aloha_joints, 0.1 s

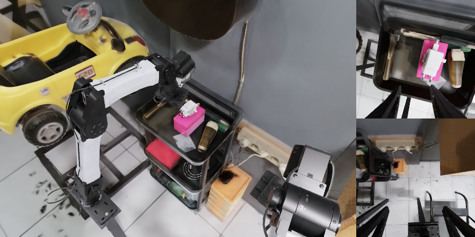R joints 16 77 97 -83 9 15, 278 -221 300, 47 -2 -88, -3 -100 1, 95. L joints -4 108 99 -63 -9 -16, 429 266 163, 32 13 -94, 23 -97 -6, 53. Camera -34 -174 862, 46 42 -78, 67 -74 0
[-0.075, 1.877, 1.734, -1.104, -0.156, -0.274, 0.56, 0.271, 1.349, 1.699, -1.451, 0.149, 0.255, 1.00]

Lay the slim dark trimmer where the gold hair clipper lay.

[0.091, 1.908, 1.689, -0.999, -0.092, 0.012, 0.49, 0.271, 1.349, 1.699, -1.451, 0.149, 0.255, 1.00]
